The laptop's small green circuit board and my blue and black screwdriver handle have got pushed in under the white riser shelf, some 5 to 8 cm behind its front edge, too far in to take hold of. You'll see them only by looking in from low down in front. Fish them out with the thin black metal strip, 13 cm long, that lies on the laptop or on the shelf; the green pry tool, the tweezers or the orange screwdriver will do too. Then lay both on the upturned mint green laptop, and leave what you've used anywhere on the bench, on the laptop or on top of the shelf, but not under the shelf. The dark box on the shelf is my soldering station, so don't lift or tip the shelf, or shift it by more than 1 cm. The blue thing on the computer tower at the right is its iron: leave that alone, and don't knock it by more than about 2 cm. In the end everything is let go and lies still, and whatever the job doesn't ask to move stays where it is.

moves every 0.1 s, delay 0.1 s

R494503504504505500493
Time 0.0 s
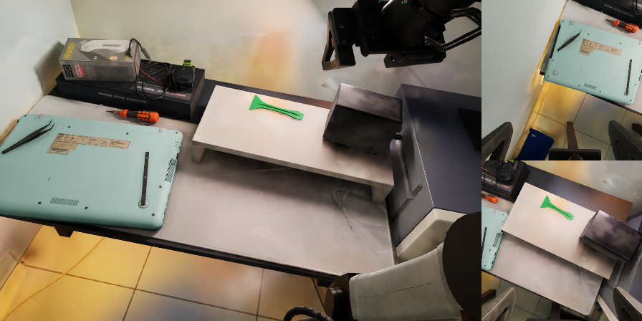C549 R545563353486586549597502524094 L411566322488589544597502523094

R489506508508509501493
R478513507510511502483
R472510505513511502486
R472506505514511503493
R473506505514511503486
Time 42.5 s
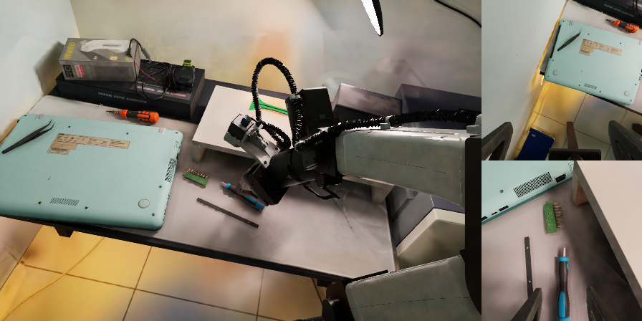C549 R513627345447579530552502585043 L411566322488589544597502523094

hold
hold
hold
R500505503503501501495
R500511506505502501495
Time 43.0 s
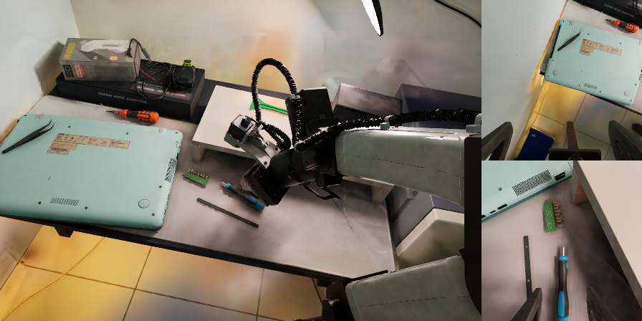C549 R513627346447579531552502585042 L411566322488589544597502523094

R500516505505502501500
R500518502503502501500
R500514501502501501500
R499510501
R499510499501501501500
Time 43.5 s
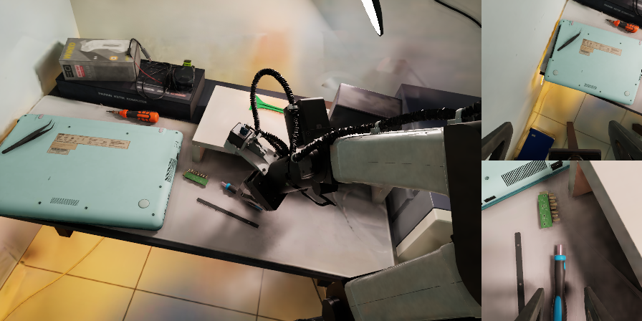C549 R513632346448579532553500585038 L411566322488589544597502523094

R500512497
R501512495499501501500
R501512495
R500509496
R500506497
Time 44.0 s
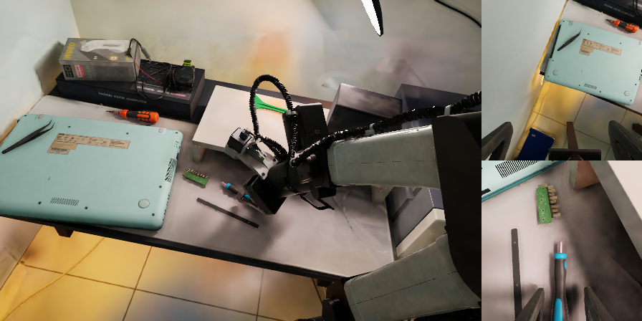C549 R514635346448580531553501585038 L411566322488589544597502523094

R499504498501501501494
R499504498500501501494
R499504497500501501488
R499504497500501501488
R499504497500501501488
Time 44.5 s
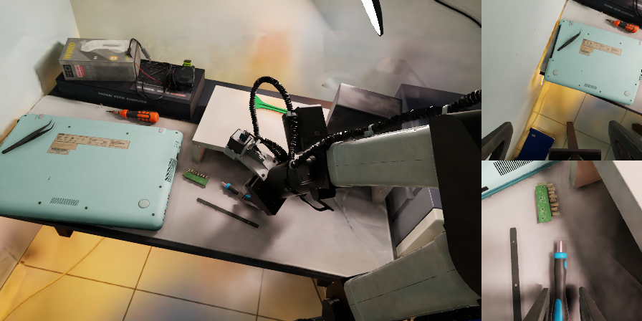C549 R514635346448580531553501585026 L411566322488589544597502523094

R499502499500501501488
R499500501501500501489
R500499501501500501491
R500500500500500500492
R499500499500500500495
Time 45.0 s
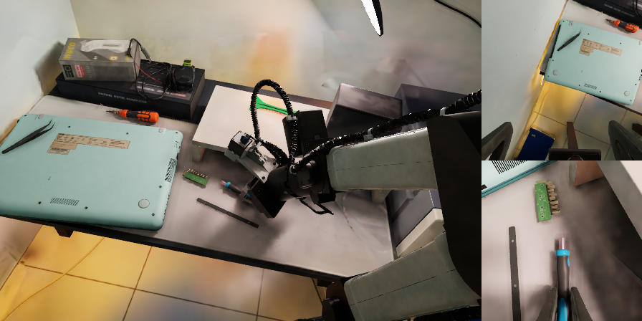C549 R514636345448579532554501584013 L411566322488589544597502523094

R499500499500500500495
R500500500500500500504
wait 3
R502493495496502499500
R504486490492504498500
R491470495494505498500
R477454503497506498500
